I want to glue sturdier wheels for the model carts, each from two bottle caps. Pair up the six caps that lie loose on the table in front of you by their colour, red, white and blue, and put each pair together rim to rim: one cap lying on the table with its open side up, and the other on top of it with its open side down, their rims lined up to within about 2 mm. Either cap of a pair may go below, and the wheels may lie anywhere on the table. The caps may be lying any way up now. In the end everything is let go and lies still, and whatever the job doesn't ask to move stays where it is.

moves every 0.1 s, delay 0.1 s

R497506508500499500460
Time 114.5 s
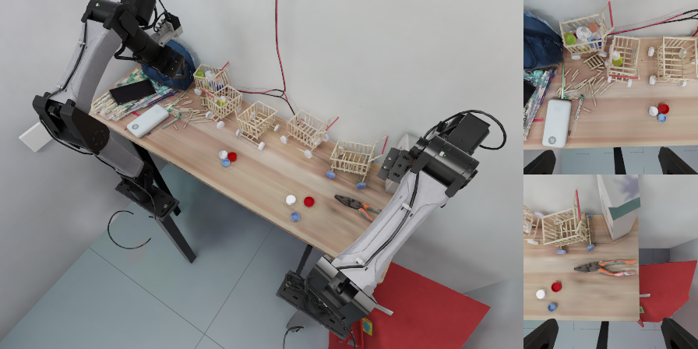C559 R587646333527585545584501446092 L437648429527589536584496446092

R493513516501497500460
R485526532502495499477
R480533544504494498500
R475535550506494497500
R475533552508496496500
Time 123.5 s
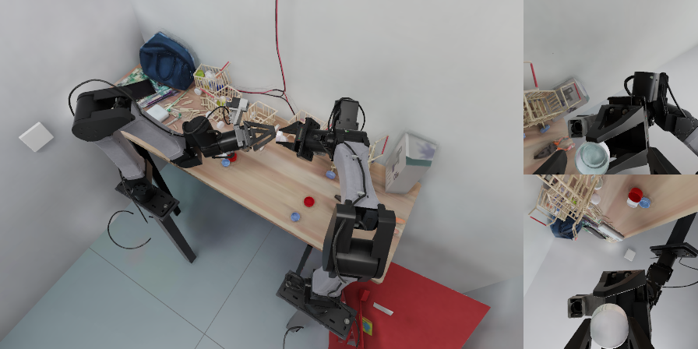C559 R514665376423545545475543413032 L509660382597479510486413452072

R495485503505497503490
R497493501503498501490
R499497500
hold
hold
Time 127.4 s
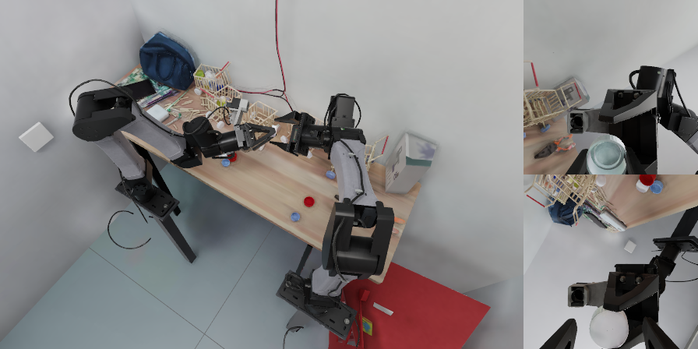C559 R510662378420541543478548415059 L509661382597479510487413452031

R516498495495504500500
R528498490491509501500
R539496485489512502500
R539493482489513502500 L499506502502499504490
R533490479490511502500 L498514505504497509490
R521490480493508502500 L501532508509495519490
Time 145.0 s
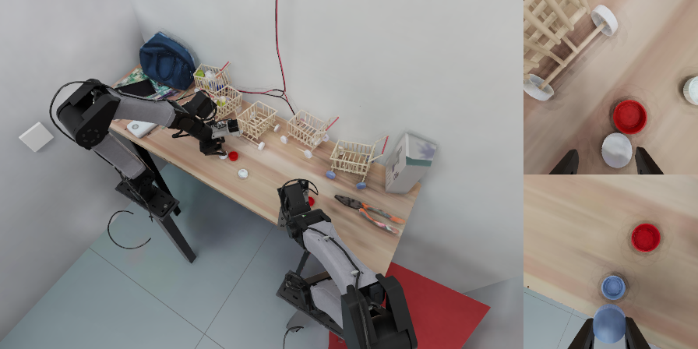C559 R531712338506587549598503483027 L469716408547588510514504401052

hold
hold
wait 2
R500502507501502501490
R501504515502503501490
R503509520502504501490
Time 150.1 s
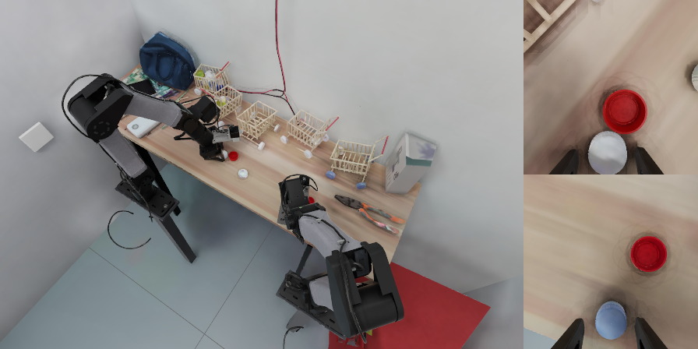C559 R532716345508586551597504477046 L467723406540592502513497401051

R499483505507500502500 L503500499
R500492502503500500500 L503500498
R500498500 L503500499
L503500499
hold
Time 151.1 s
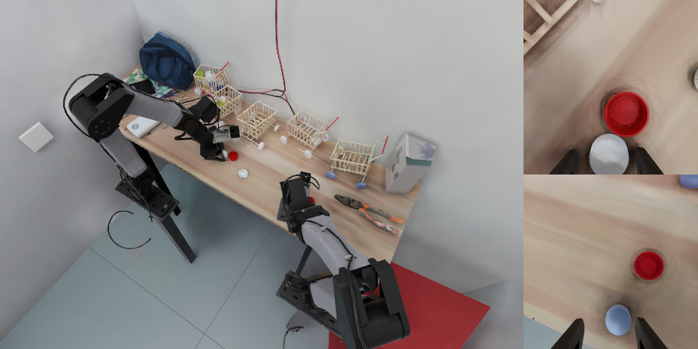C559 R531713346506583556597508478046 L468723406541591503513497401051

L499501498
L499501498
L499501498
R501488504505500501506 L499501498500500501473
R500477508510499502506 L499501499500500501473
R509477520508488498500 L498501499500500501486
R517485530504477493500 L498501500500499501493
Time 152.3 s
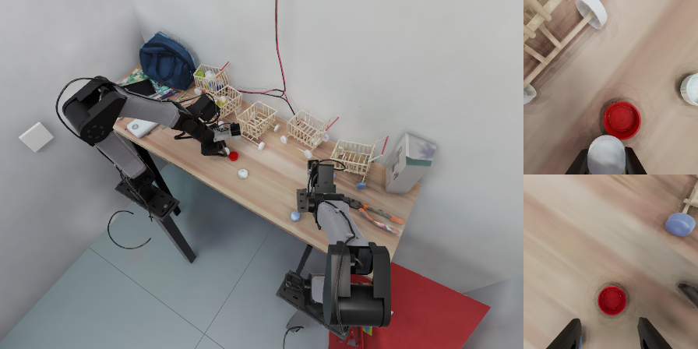C559 R545713357498585553599496511051 L473714403549587508510503401032

R498505520505478500500 L514476449493483504490
R495500516505485502500 L509492454492479509490
R495496514506491502500 L505501465493477510490
R496492515507494503500 L502506487497478508490
R497492514507496503500 L502511502499482506490
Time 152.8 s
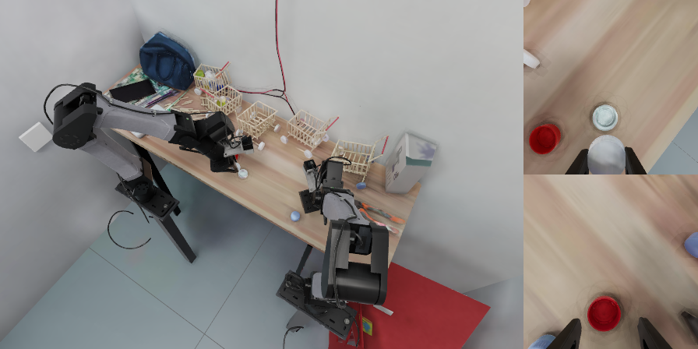C559 R546716359491586550596494526051 L481710382545589504516496401032

R497492513506497503500 L500507510501486504490
R498493513506498503500 L501500512502490501490
R498494511505498503500 L502495511503492499490
R498496508503499502500 L503494510503494499490
R499498504 L503494509503495499490
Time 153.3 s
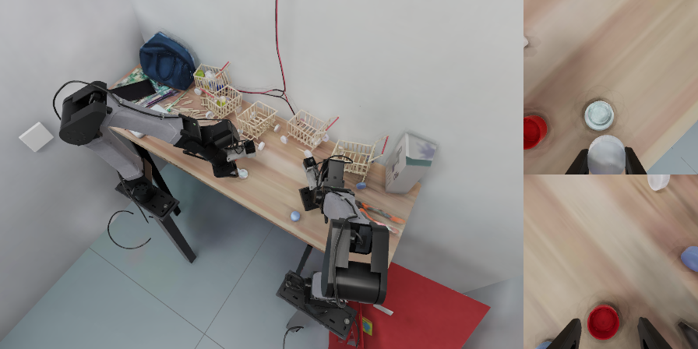C559 R545714362488583554596495529051 L481714382540592506526495404032

L503494510503495499490
L503495508503496499490
L502496505502497500490
L500498503
hold
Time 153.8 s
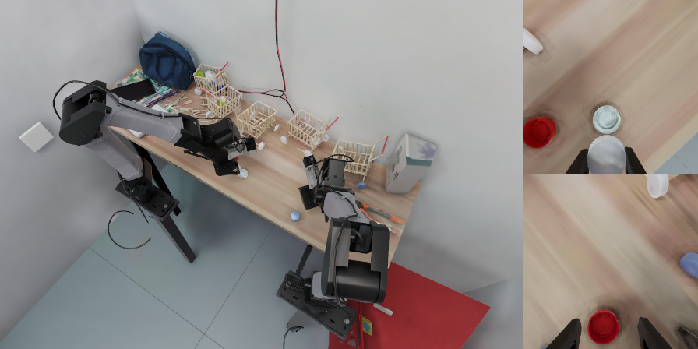C559 R545714363487583555596495529051 L482712384541591510530497405032

L498501500
L498502499
L498502499
L498502499
L498502499
L498501499
hold
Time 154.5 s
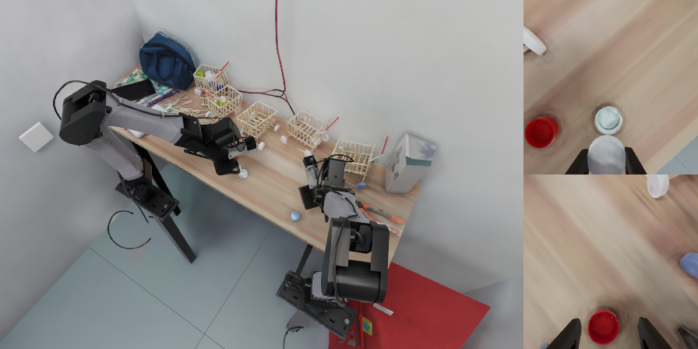C559 R545714363487583555596495529051 L482712384540591510530498405032

hold
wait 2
L508502502500500497490
L515504505501500495490
L519507506501500495490
L523508508501499493490
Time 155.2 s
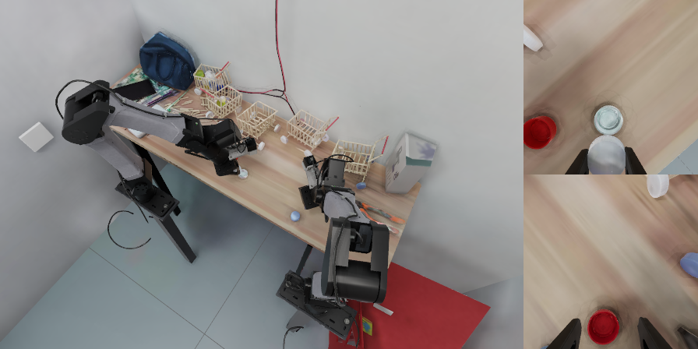C559 R545714363487583555596495529051 L482715384538592510530498405032

L520507507501499494490
L517507507501499495490
L513504505501499495490
L511503504501499496490
L510499504501499496490
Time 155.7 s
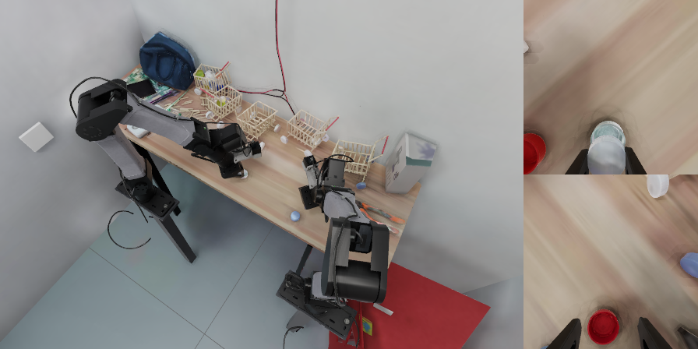C559 R545714363487583555596495529051 L485719385538592510530498405032

L508499504501499496490
L508497504501499496490
L509496504501499495490
L508497504501499495490
L508497504501499495490
L506498503500499496490
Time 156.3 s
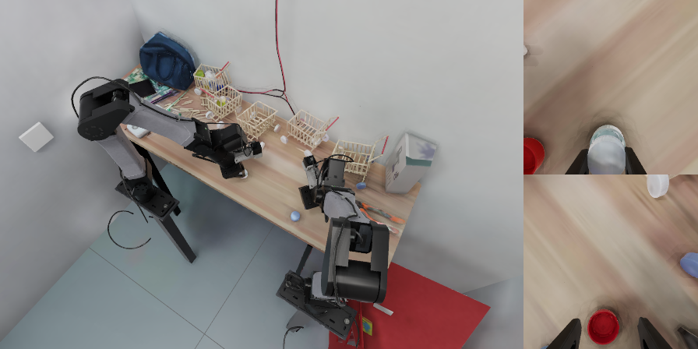C559 R545714363487583555596495529051 L486719385539592510530498405032

L503499502
hold
L499502499
L498502499
L497502499
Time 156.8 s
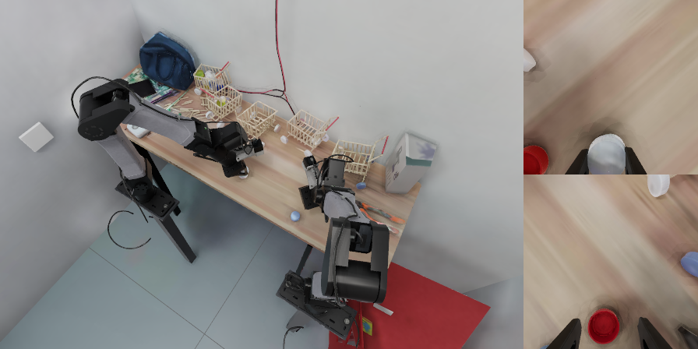C559 R545714363487583554596496529051 L488718386542590511531497405032

L497503499
L497503499
L497502498
L497503498
L497502499
L497503496500502502490
L497502494500502502490
L497503494500502502490
L497504495500502503490
L497505496500502503490
L497505496500502503490
L497503496
L498502496
L498501496
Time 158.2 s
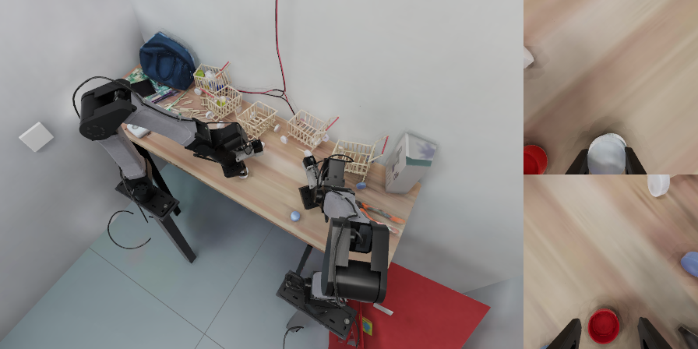C559 R545714363487583554596496529051 L487719386541591511531497405032

L498501496
L497501497
L497501499
L497501499
L498501500
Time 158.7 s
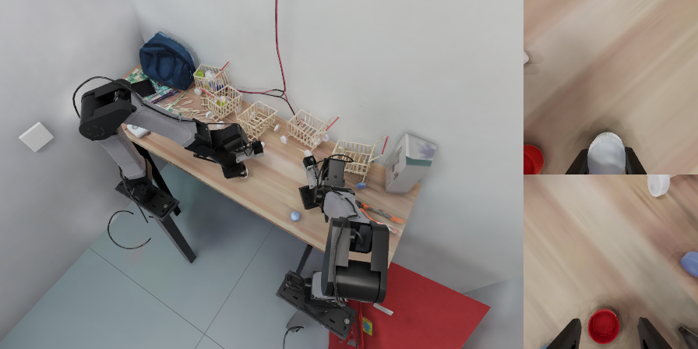C559 R545714363487583554596496529051 L487719385540591510530497405032

hold
hold
hold
hold
R500508497497500501500 L501499500500500500521
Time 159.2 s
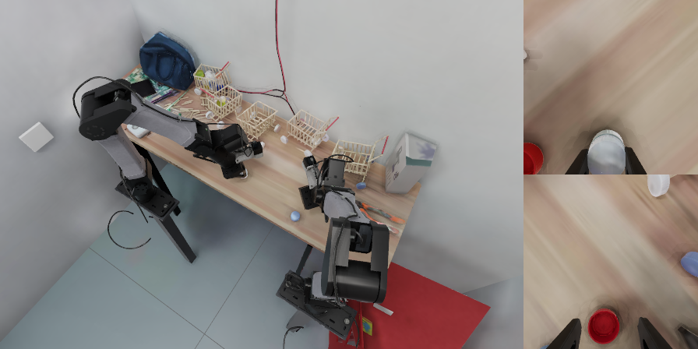C559 R545714363487583554596496529051 L487720385540591510530498405032

R500516493494500501500 L501499500500500500521
R500522491491500502500 L501499500500500500515
R500523490491501502500
R500519491492501501500 L504490501501500496500
R500514493494500501500 L507482501501500493500
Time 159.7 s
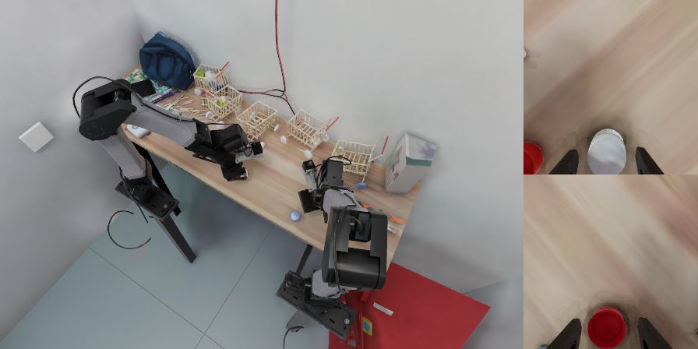C559 R545721360486588546596500529051 L486720385539591510530498405052

R500508495497500501500 L508475502502500491500
R500504496 L510469502502500489500
R500502497 L508475502502500491500
R501501497 L505483502501500494500
R500501497 L504489501501500496500
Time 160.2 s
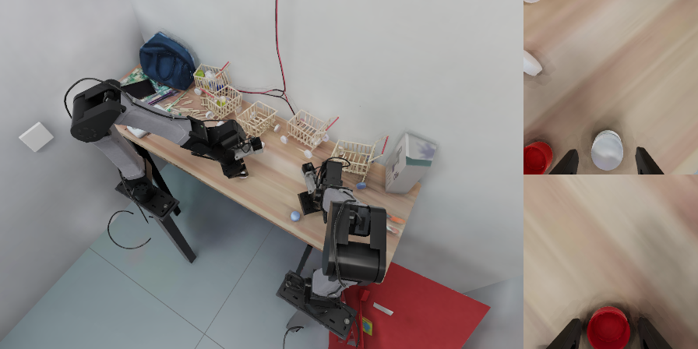C559 R545723360486589544596501529051 L488714386545588512530497405052

R500501497 L504490501501500496500
R499501497 L504490501501499496500
R499501497 L504490501501499496500
R499501497 L504491501500500496500
R499501497 L503494500
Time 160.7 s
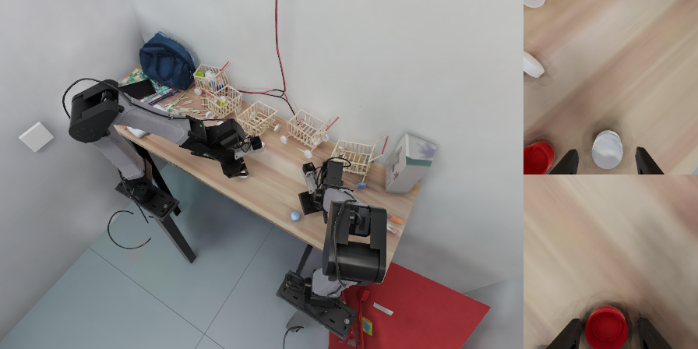C559 R545723360486589544596501528051 L488713386546588512530497405052

R498501497 L502497500
R498501498 L502498501
R498501498 L502499501
R498501498 L502499500
R498501498 L502499499
R498501498 L502499499
R499501498 L502499500
L502499500
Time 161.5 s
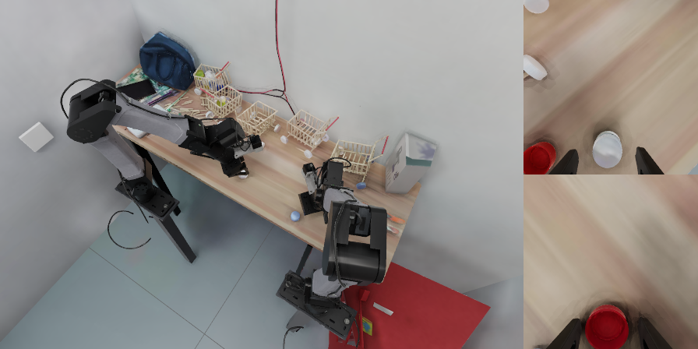C559 R545723359486589544596501528051 L488712386547587512530497405052

hold
hold
hold
hold
hold
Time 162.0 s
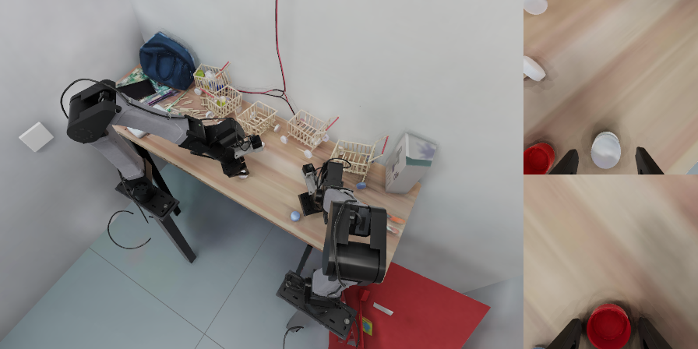C559 R545723359486589543596501529052 L489712385548587512529497404052

hold
hold
R500500501500500499473
R500500501500500499473
R500500501500500500485
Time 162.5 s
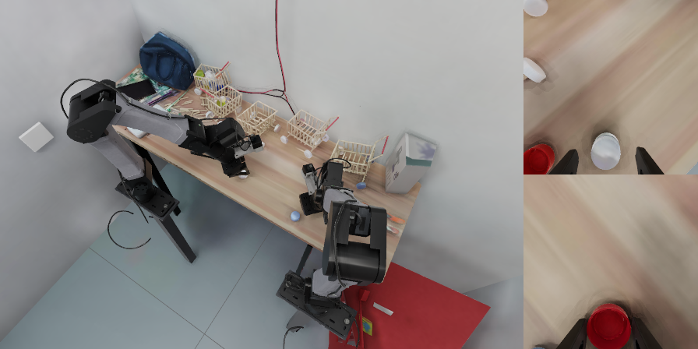C559 R545723359486589543596501529034 L489712385548587512529496404052

R500500501500500500492
R500492504503500499492
R501483507506500498492
R502473510510500498490 L502489501501499497520
R503468511512501498490 L504478501501499493520
R498470512513502499490 L506469502492492490510
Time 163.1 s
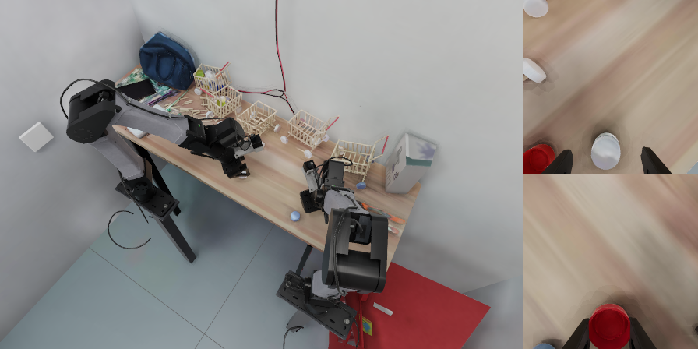C559 R545718361487586550596498529034 L489711386550586512529496404066

R493472513514503500490 L507466503482486490500
R482471525519508506490 L507470504472480492500
R473464539526513512490 L505473503466478495500
R468455551531518518490 L501475499462478497500
R468447556534521523490 L499477497460478499500
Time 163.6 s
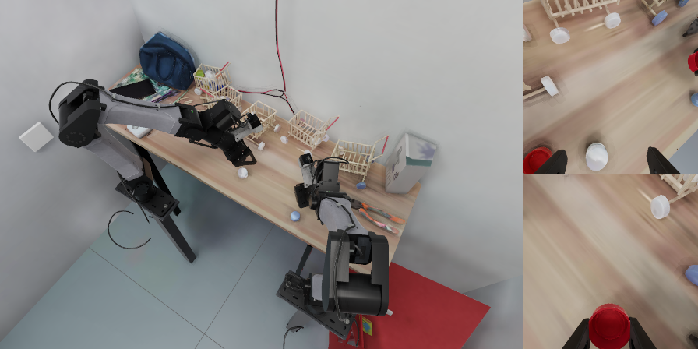C559 R536709366483573566597501524034 L493697390562579503545468417071

R469439556535522529490 L497478495459478500500
R469436553534521533490 L496478495458479501500
R470437547531519537490 L495479494456479502500
R469438541530516539490 L495478495456479503500
R469436534528513541490 L495478494455480504500
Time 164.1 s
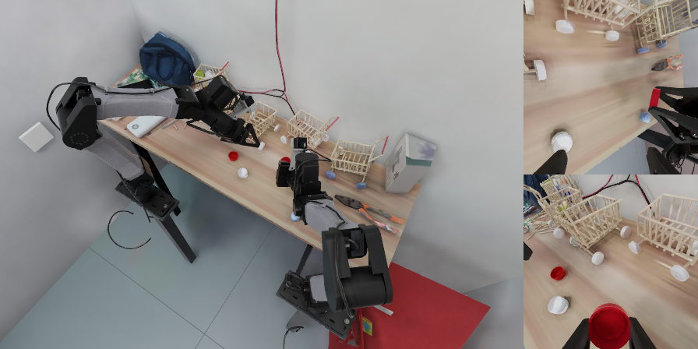C559 R521694380476542588595531511034 L494685393569571487559434453071

R469435528527511543490 L495478494454481505500
R470433522526508545490 L495477495453482506500
R471432517525507546490 L494476494452483506500
R475434513523504545490 L494474494452484506500
R478435509522503544490 L493473494451484507500
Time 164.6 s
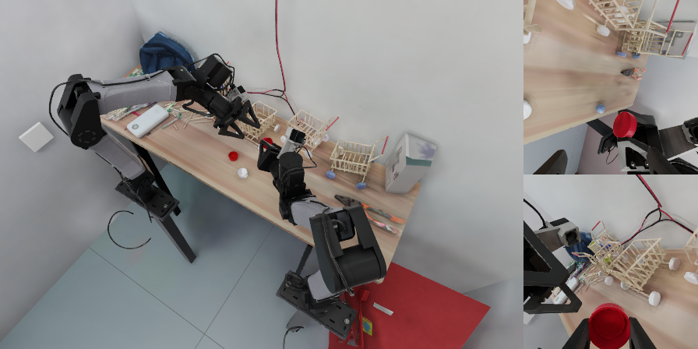C559 R505682386469511595571568515034 L493674396576560473562422503071

R484440508520502539490 L494472495450486508500
R488444507519501535490 L494472495450487508500
R493450507517502529490 L495474494451489508500
R496454507515502524490 L496476493452491508500
R499461506513502517490 L504483485461498507500
